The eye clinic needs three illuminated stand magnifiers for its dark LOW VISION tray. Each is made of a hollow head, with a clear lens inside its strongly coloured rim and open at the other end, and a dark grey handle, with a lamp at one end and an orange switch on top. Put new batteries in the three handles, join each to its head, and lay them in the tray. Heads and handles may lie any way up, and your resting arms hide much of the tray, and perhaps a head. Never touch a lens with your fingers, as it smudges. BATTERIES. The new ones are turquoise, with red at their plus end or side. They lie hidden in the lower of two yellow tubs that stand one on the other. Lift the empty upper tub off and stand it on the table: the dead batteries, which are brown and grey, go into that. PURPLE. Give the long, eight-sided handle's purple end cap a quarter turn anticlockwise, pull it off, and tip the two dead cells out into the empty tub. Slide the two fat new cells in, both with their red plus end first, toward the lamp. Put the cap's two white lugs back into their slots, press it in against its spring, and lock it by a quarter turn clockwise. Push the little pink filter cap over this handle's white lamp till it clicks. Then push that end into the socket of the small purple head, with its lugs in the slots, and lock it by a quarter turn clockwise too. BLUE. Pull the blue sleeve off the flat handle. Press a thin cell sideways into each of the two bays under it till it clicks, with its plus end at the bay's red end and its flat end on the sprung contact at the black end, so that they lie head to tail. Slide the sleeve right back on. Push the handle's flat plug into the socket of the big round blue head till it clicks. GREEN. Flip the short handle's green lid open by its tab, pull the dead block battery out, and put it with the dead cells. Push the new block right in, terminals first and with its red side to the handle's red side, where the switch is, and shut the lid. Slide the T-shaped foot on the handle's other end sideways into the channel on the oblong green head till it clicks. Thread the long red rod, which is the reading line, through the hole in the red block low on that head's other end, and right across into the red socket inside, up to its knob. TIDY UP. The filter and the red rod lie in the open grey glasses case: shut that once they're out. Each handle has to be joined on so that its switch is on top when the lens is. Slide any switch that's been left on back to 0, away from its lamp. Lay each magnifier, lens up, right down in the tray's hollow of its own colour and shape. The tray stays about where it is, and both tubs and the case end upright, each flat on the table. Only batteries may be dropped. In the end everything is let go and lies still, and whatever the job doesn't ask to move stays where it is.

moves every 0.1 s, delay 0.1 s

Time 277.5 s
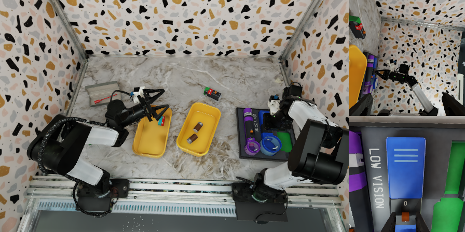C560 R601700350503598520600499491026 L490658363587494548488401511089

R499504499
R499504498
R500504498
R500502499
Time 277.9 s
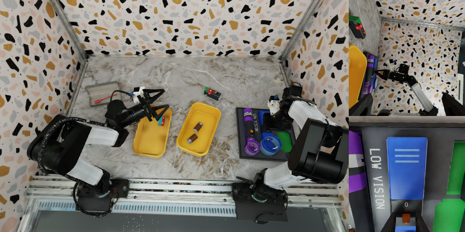C560 R601701350501598520600501490026 L490658363587494548488401511089

hold
hold
hold
R500500500499500500480
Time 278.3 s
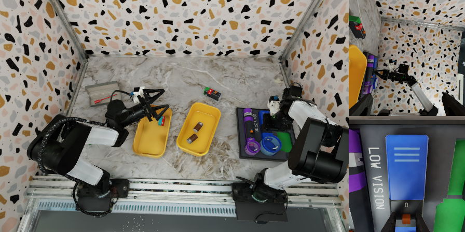C560 R601701350501598519600501490026 L490658363587494548488401511089

R500500500499500500480
R500499500499500500491
R500499500
R500499503500499499500
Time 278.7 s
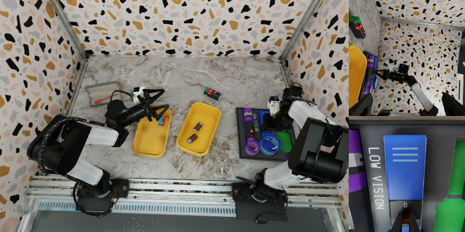C560 R601701350501598519599501490010 L490658363587494548488401511089

R500498505501499499500
R500497509503499499500
R501496513504499499500
R502495517506499499500
R503494521507499498500
R503493523509499498500
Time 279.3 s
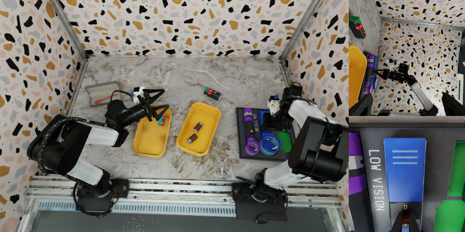C560 R601701351500598519599502490010 L490658363587494548488401511089

R504491526510499498500
R504490528511499497500
R504490530511498497500
R504489530512498497500
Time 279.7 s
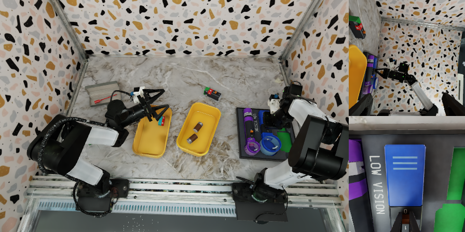C560 R601701352500598520599502490010 L490658363587494548488401511089

R504488532512498497500
R504488532513498497517
R504488532513498497517
R503489527511498497512
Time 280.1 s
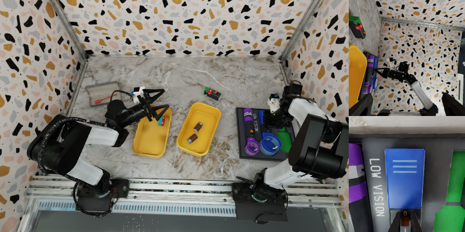C560 R602701355501597523599502490019 L490658363587494548488401511089

R500491515506499498500
R497491502500499500500
R496488493496499500500
R495479486492499501500
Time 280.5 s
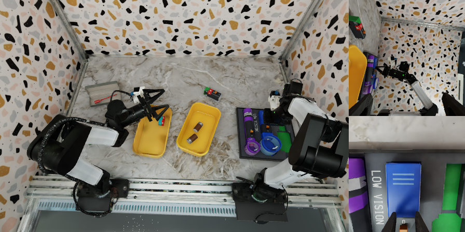C560 R602700357501597526600501490025 L490658363587494548488401511089

R495472480490499501500
R497469488494499500500
R499471494498499498500
R500478497
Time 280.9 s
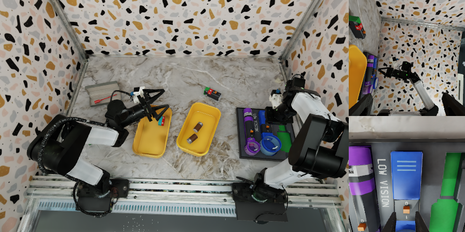C560 R601695354499598518599503490025 L490658363587494548488401511089

R500485498
R500488500502499497500
R500489501502499497500
R501488502503499497500
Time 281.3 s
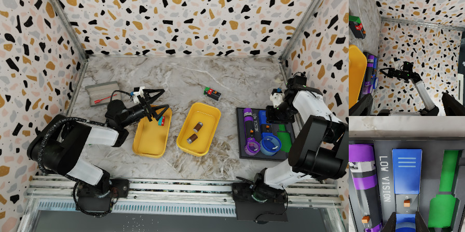C560 R601693353499599516599503490025 L490658363587494548488401511089

R501488502503499497500
R501489503503500498500
R501493503503500498500
R501498502
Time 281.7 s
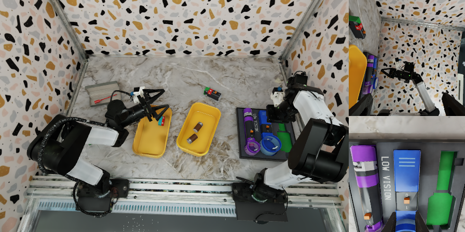C560 R601690353500598518600501490025 L490658363587494548488401511089

hold
hold
hold
R493501503499495500500
R486500507497489499500
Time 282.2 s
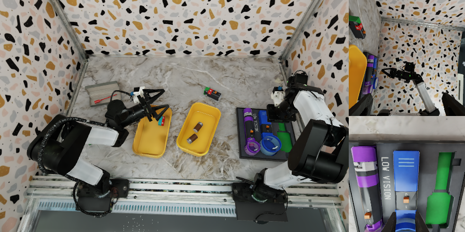C560 R601690353501598519600501491025 L490658363587494548488401511089

R469498518496479498509
R458497527494470497509
R448498532492464497509
R446499532491461496505
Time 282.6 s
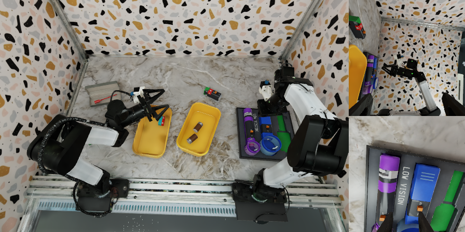C560 R591687361499598518599498512034 L490658363587494548488401511089

R446499531490460496507
R447499530490459495505
R448499529490460495505
R449500527489461495500
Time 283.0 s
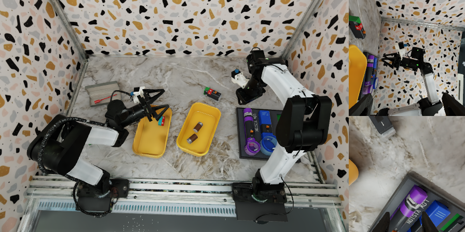C560 R572684377497599513586496551042 L490658363587494548488401511089

R455503527489467495500
R460506526490471495500
R469512525491478496500
R474516524493483496500
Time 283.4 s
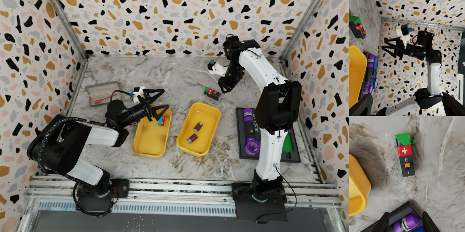C560 R555682392496599510565495576044 L490658363587494548488401511089

R483523518494489497500
R489528513494492498500
R497528502493495498500
R501526498493497498500
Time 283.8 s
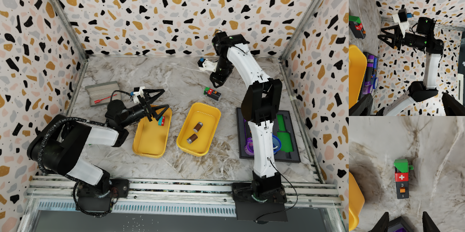C560 R548686401497599509557494582044 L490658363587494548488401511089

R502520494494498498500
R502516494495498498500
R502516494495498498500
R502516495495498499500
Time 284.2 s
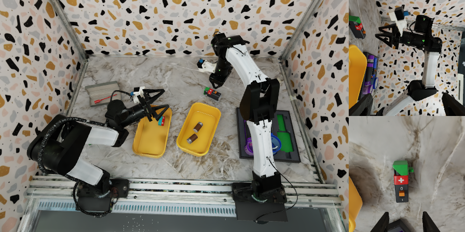C560 R548688401497600508556495583044 L490658363587494548488401511089

R502515495495498499500
R501515495495498499500
R501514495496498499500
R501512496496499499500
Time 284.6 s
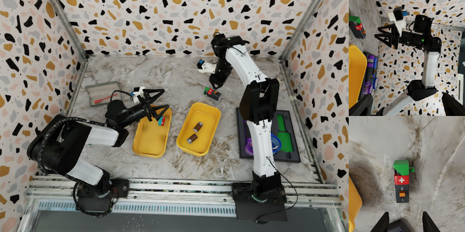C560 R548689401497600507555496583044 L490658363587494548488401511089

R501508497
hold
R500497501
R500496501
